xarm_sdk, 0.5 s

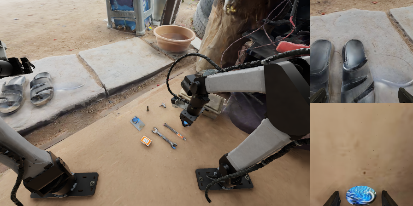R 248 -195 11, 2 1 -100, 68 -73 0, 53. L 423 565 173, 78 20 -59, 30 -95 8, 93. Camera -93 8 541, 65 -7 -75, -4 -100 5
right.set_servo_cartesian([247.9, -195.3, 11.1, -180.0, -1.2, 43.2])
right.set_gripper_position(482)
left.set_servo_cartesian([423.0, 565.0, 173.2, 172.7, -53.5, 23.5])
left.set_gripper_position(850)

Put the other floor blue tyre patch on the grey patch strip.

right.set_servo_cartesian([249.8, -196.1, 3.1, -180.4, -1.3, 42.9])
right.set_gripper_position(384)
left.set_servo_cartesian([423.1, 564.9, 173.1, 172.8, -53.5, 23.4])
